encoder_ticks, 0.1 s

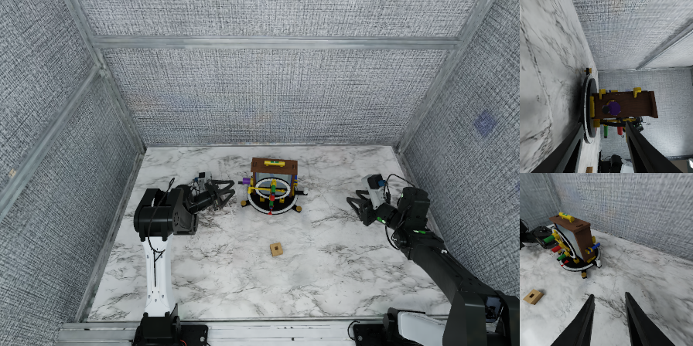R joints -6 70 34 9 -37 -16, 357 -239 179, 77 52 -37, 56 -83 0, 39. L joints 1 138 58 80 61 -89, 474 161 69, 50 -87 0, -1 0 100, 56. Camera -119 60 885, 63 0 -78, -1 -100 0
1983,2841,2438,2147,1628,1860,39,2055,3616,2704,2955,2737,1032,56

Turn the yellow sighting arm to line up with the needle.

1983,2841,2438,2147,1628,1860,40,2054,3595,2698,2955,2738,1032,56
